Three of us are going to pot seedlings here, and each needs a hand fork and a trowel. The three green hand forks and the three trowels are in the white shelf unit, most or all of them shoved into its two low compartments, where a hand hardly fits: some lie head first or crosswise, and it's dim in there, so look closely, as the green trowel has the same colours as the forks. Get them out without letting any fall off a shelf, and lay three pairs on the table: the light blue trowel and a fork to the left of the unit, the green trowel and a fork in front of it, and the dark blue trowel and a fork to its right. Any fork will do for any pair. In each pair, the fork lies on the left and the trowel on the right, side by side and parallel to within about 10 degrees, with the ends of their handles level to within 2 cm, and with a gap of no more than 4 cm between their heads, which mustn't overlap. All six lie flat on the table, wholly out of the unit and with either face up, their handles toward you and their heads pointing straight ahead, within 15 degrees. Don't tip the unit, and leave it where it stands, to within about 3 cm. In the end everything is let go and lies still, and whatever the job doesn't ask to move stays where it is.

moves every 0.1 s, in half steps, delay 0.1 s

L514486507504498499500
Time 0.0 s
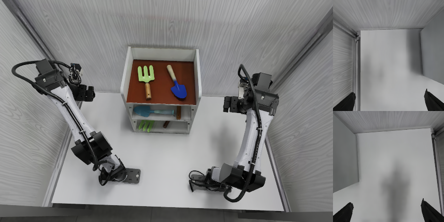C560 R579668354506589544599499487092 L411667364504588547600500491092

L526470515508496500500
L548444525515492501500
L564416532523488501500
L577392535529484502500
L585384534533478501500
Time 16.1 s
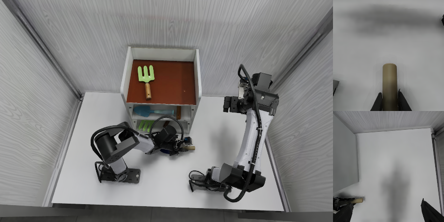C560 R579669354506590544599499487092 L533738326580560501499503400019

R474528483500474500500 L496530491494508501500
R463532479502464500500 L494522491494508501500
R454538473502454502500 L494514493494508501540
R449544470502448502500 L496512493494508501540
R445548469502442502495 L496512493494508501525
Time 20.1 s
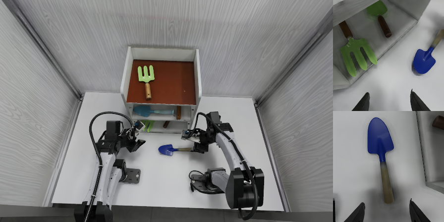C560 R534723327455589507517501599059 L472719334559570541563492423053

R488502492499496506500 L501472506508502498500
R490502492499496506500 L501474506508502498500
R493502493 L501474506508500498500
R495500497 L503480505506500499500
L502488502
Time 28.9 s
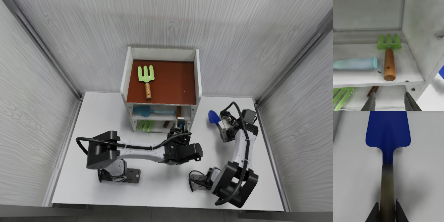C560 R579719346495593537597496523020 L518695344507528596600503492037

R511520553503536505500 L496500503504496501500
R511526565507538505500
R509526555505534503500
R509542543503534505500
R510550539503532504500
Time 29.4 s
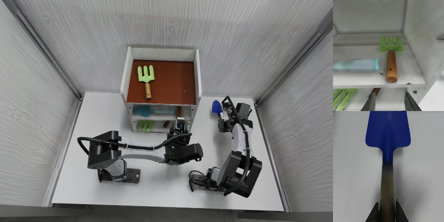C560 R580720360500589546600498504020 L518695345505526597600503494037

R506562529499528504500
R502568510493524506500
R502564498493518504500
R502560491492514500500
R499558486490508500500
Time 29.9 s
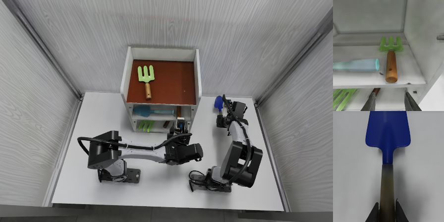C560 R582727367503586550600502491020 L518695345505526597600503494037

R499554484489506498500
R501550485489504498500
R501548485491504498500
R501548485491504498500
R499548484491504498500
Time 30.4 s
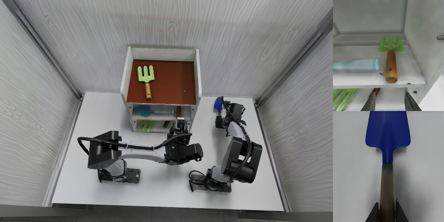C560 R582731368504586550599502489020 L518695345505526597600503494037

R498542482489504498500
R498536482489502498500
R500530482491502496500
R500530482491502496500
R500530482491502496500
R498530482491502498500
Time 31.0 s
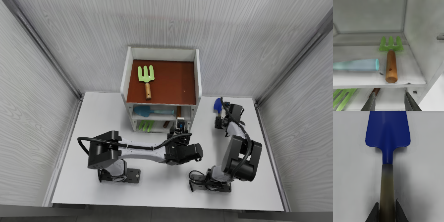C560 R582733367504587549599502488020 L518695345505526597600503494037

R499524486493502497500
R500512492
R502506498
hold
hold
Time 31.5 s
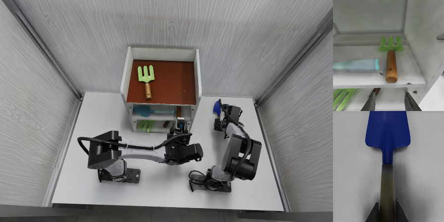C560 R582736366506588547599500487020 L518695345505526597600503494037

hold
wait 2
R500512500500498500508 L500500512
R500526500 L503500524
R497532496 L501504536
R497532495 L493512546501500514500
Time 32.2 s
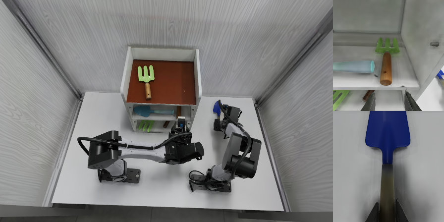C560 R582740366506588547599500487020 L521693347508525597600495493037

R497518496 L489522545498502521500
R498508498 L485532538497504525500
L484536532497504523500
L485536528496502521500
L485534526496502521500
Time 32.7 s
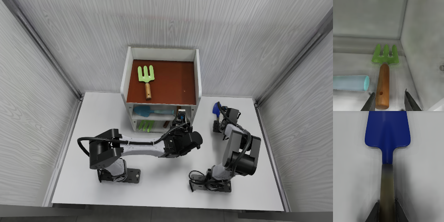C560 R582741366506588547599500487020 L521693355507524597600496493037

L486532523497502517500
R498502498 L487530515497502515495
L485530507497502515495
L484530503497502515495
L484530503497500513500
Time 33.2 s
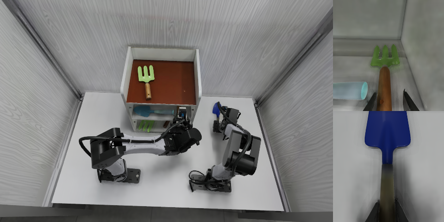C560 R582741366506588547599500487020 L522693357508524597600498493031

L484530503497500513500
L484528503496500511500
L486522503496500511500
L492510502
R500502498498500502540 L496504501501500504495
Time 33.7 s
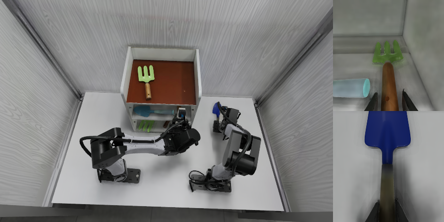C560 R582741366506588547599500487020 L520697357507526596600502492030

R500502498498500502540 L496502501500500502495
R500498500500500502524 L498500500500500500495
R498498502500500502505 L500496500500498498495
L500496500502500498495
L500494502501500496495
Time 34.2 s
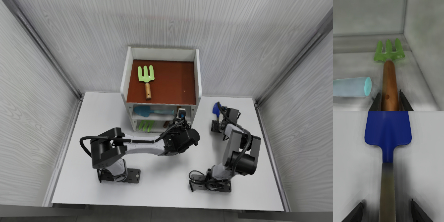C560 R582742365505588546599500487063 L520698357506526596600505492022

L500496500502500498495
L498496500500498498495
L500496500502498498508
L500494500
R500490502 L500492490498498498500
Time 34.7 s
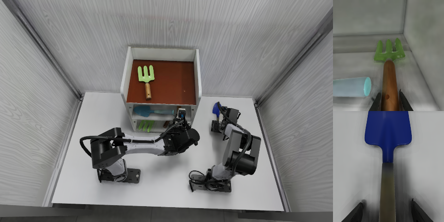C560 R582742365505588546599500487064 L520698357507526596600504492022

R500480502 L498490478494498499500
R502466500 L501486467483500495500
R502450502 L506482460476500491500
R506428501509502496500 L517484452466502483500
R512404508515502493500 L524484448458500474500
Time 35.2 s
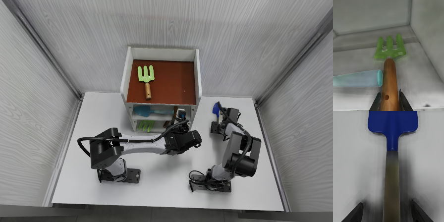C560 R580740361502592539599503488064 L514697353499538592598517494022

R515396511517502492500 L530488445453498471500
R513400514517502492500 L531494445449498472500
R513428516515500493500 L531504441446498476500
R514450518515500493500 L528510437443498481500
R513466516513500493500 L529512431443498483500
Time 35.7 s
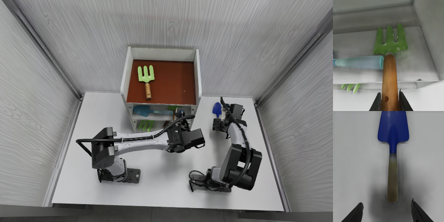C560 R579728360502591542599503488064 L514695344498564577599511493022

R513470514511502494500 L528512429448500484500
R513470514511502494500 L526510439458500486500
R513470514511502494500 L522498450473502489500
R513474512509502494500 L521488461484502491500
R512482508507502494500 L517482466490502492500
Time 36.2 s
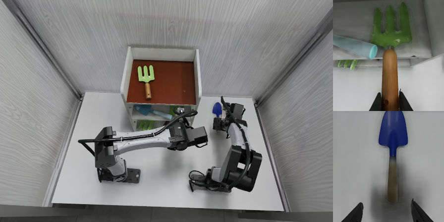C560 R580725361503589545599502489064 L516695335500579562600505493022

R509492504 L517478474494500493500
R507498503 L514476479497500495500
R504500501 L515474483
R504500499 L513474483
L513476483
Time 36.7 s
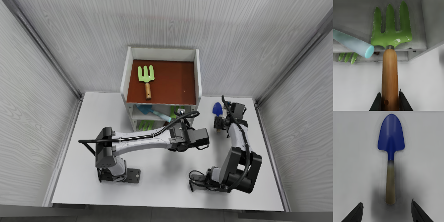C560 R580724362505588547599501488064 L516693332501580559600504493022

L514482487
L513486491
L511488492
L511488492
L511488492
L511488492
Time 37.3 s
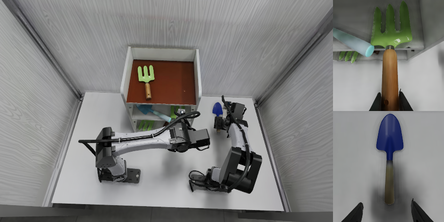C560 R581724362505588547599501488064 L516691331501580559600504493022

L509490494
L505496497
hold
hold
hold
